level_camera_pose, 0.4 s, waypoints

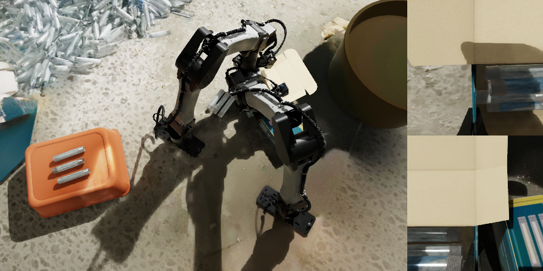R 246 936 439, 63 74 25, 37 -1 -93, 2. L 158 931 551, 2 100 -6, 37 -6 -93, 3. Camera 983, 0 95 33, 100 0 0
R561734360563574525537499407002 L539733388502600494537494407003

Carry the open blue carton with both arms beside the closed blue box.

R561734361563574525537500407015 L539735390501600497539497408015
